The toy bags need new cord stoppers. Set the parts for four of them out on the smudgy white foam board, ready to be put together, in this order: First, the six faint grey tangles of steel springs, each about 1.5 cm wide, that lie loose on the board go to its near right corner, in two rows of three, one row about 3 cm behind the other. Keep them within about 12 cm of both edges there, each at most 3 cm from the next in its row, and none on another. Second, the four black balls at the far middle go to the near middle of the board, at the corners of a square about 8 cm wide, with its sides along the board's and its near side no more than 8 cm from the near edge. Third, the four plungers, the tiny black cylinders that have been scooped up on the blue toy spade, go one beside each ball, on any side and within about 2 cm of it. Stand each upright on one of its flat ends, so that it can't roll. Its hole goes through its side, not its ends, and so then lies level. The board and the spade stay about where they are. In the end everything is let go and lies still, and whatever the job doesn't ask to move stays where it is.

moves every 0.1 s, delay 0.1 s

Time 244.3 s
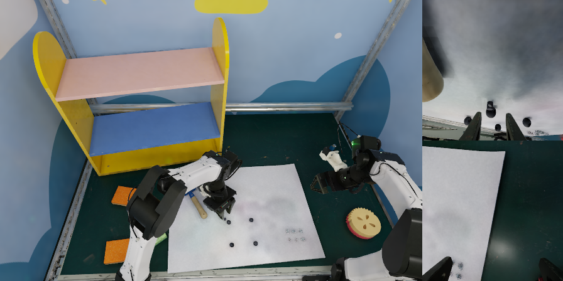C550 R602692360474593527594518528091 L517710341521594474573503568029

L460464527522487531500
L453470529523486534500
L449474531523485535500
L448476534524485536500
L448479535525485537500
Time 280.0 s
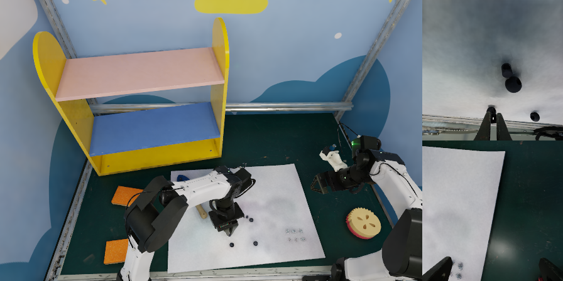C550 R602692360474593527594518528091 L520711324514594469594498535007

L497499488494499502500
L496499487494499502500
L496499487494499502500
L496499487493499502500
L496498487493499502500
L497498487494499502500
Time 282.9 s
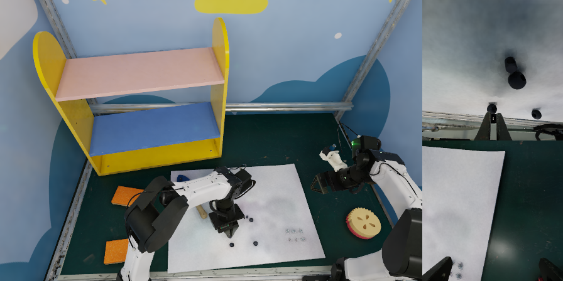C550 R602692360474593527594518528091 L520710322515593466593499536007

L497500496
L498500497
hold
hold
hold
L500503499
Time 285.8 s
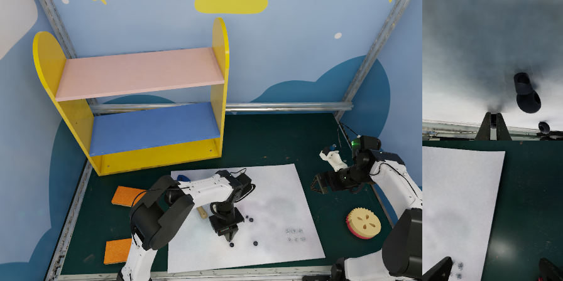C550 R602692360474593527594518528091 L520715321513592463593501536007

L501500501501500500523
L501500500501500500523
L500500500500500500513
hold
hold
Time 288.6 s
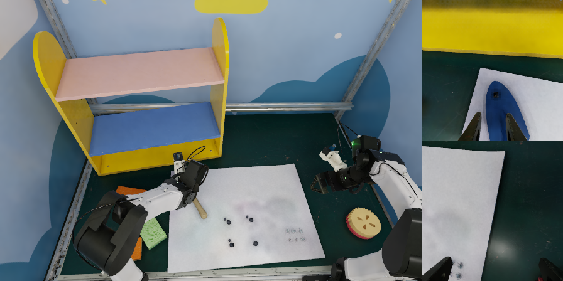C550 R602692360474593527594518528091 L476705373480571567597503526029

L498490518510499499500
L498487516509498499500
L498485514508498499500
L498485513508498500500
L498486513508498500500
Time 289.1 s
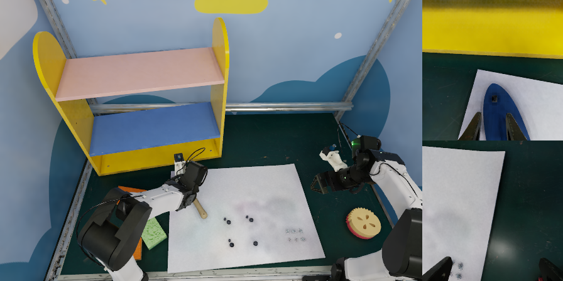C550 R602692360474593527594518528091 L476707374480570569597503525029

L498486513508498500500
L498486513508498500500
L497486512507498500500
L497486512507498500500
L497486512507498500500
L497486512507498500500
L497486512507498500500
L497486512507498500500
L498487511507498500500
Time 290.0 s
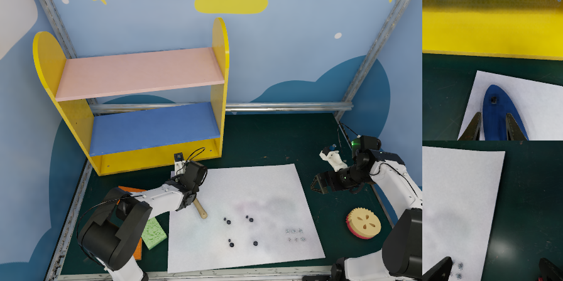C550 R602692360474593527594518528091 L476706375480569569597502525029

L498488509506499501500
L499490506504499501500
L498492505503499501500
L498492504503498501500
L498493504503498500500
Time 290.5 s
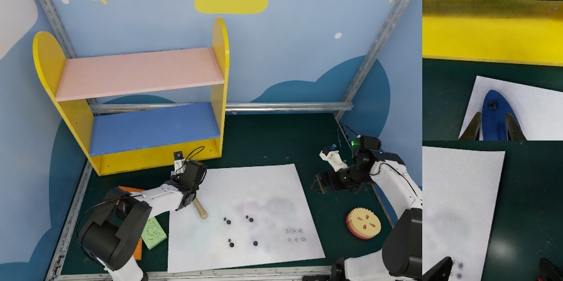C550 R602692360474593527594518528091 L476705376480567571597501525029

L498493504503498500500
L499493504503499500500
L499493504503499500500
L499493504503499500500
L498493503
L498493503
L498494503
L499494503
L499494503
L499494503
L498494503
L499494502
L499494502
L498494502
L498494502
L499494502
L499494502
L498498503502499501495
L498503504502499501495
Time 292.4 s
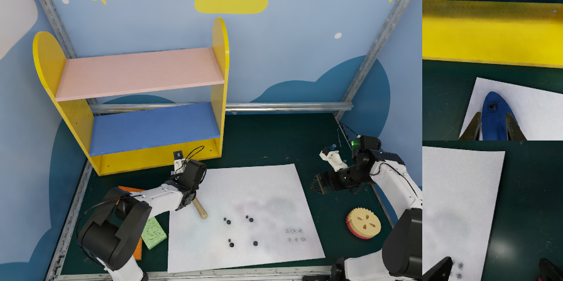C550 R602692360474593527594518528091 L476705377480567572597501525028

L498506505502499501495
L497510504501499501495
L496511503501499501495
L496511502501499501495
L497510502501499501495
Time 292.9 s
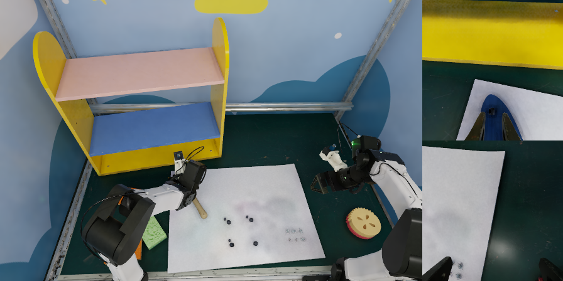C550 R602692360474593527594518528091 L476707378480566573597501526019

L498509502
L497508502
L497508501
L496507500
L497507500
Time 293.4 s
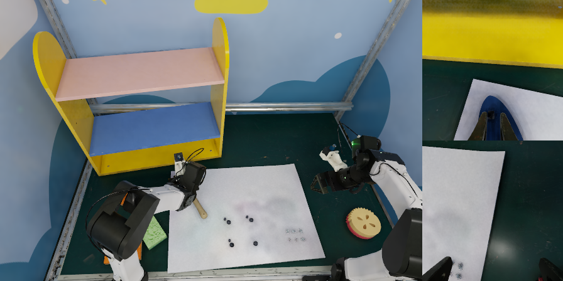C550 R602692360474593527594518528091 L476710379480565573597501526015

L497507500
L497507501
L497507500
L497507500
L497505499
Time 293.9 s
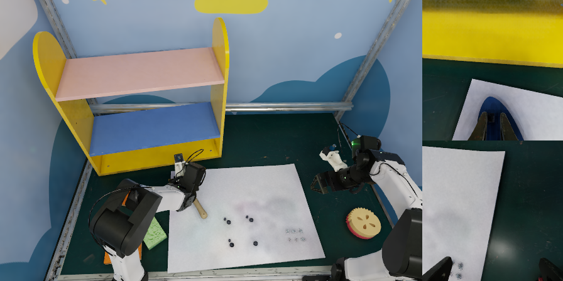C550 R602692360474593527594518528091 L476712380480565573597500526015

L497504499
L497503499
L497503499
L497503498
L498503498
L498503498
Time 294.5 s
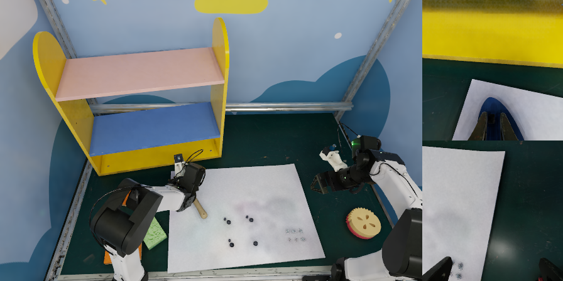C550 R602692360474593527594518528091 L476712380480565573597500526015

L498503499
L498502499
L498502499
L498502499
L498502499
L498502499
L499502499
L499502499
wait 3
L499500500500500500495
L499500499500500500495
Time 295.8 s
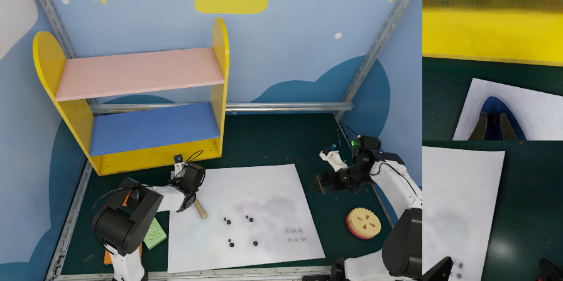C550 R602692360474593527594518528091 L475713379479565573596501526014

L500500499500500500495
L500500499499500500495
L500500499499500500495
L500500499499500500495
L499500499499500500495
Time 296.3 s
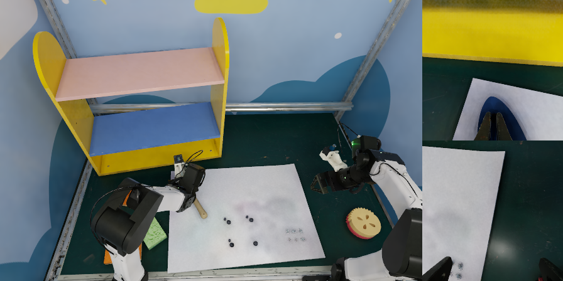C550 R602692360474593527594518528091 L475713379479565573596501526007

L500500499499500500495
L500500499499500500508
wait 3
L500490499
L500481499
L506467493496500499500
L513454490494499497500
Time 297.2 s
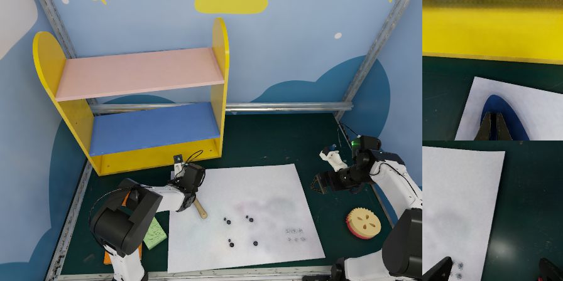C550 R602692360474593527594518528091 L475712378478566572596503526007

L530457477485499493500
L543471461475498490500
L549492443465498489500
L547506433459497489500
L543515428455496491500
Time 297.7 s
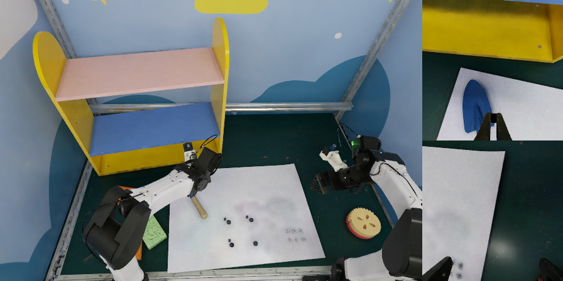C550 R602692360474593527594518528091 L490696373486579560596497526007

L543516426454495491500
L544511425454495491500
L545506425455495490500
L546503425455495490500
L546501424455495490500
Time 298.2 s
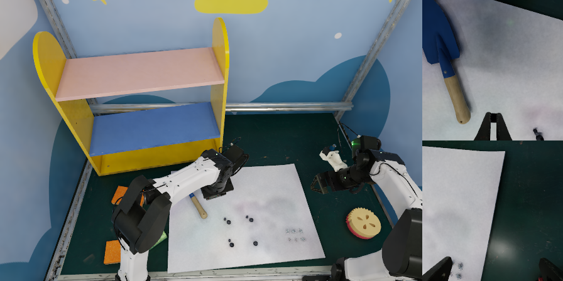C550 R602692360474593527594518528091 L510700354498599517595497530007

L547499424455495490500
L548497424455495490500
L547498428464495493500
L545499432474496496500
L536504445482496499500
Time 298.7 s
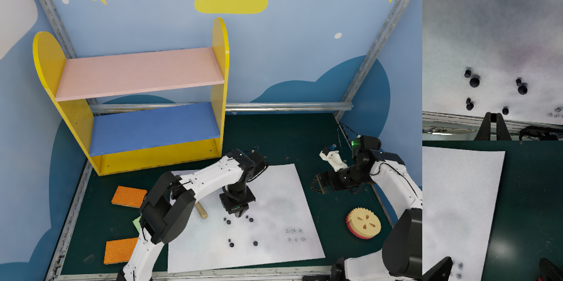C550 R602692360474593527594518528091 L529703334511596476594498533007

L528510459487496499500
L518514476491496500500
L511516486493496500500
L506515488493497501500
L503514487493497501500
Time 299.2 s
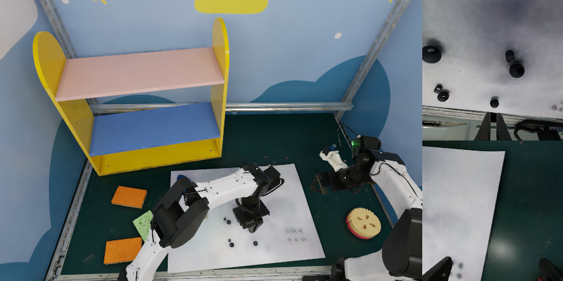C550 R602692360474593527594518528091 L539708325513594469594498534007

L501510486493498501500
L500505486493498501500
L500502486493499501500
L499501486493499501500
L499501485492499502500
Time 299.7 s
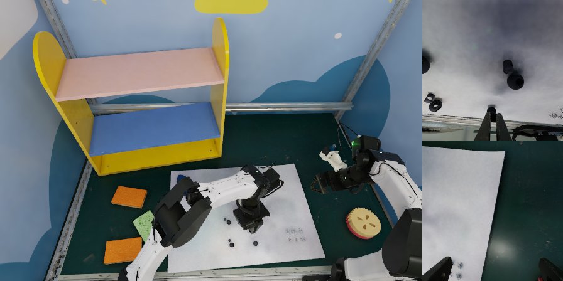C550 R602692360474593527594518528091 L540710325514594470594497535007

L498501485492499502500
L498501485492499502500
L498500485493499502500
L498500485493499502500
L498500485493499502500
L498500485493499502500
L498500485493499502500
L498500486493499502500
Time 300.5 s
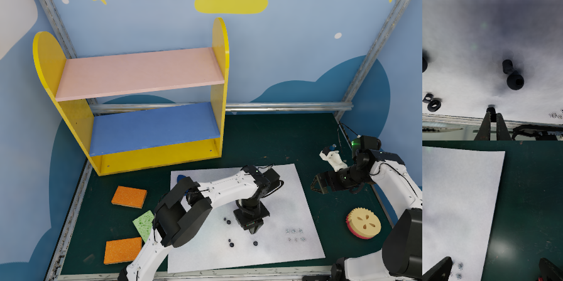C550 R602692360474593527594518528091 L540710325514594469593497536007

L497501488494500502500
L496501492496500502500
L496501495497500502500
L496501496
L496501496
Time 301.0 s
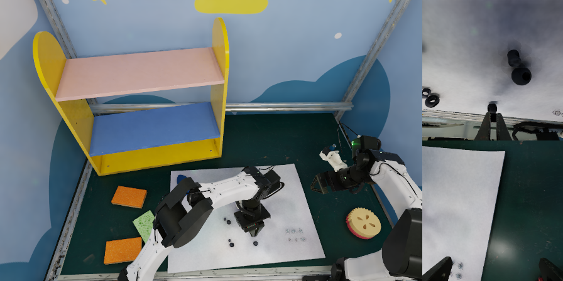C550 R602692360474593527594518528091 L540711322514593465593499536007

L497501497
L497501497
L497501497
L497500497
L497499497
L497499497
L497500497
L497499497
L497499497
L497499497
L498502497
L498504497
L499506497
L499508498
L500508498
L501508499
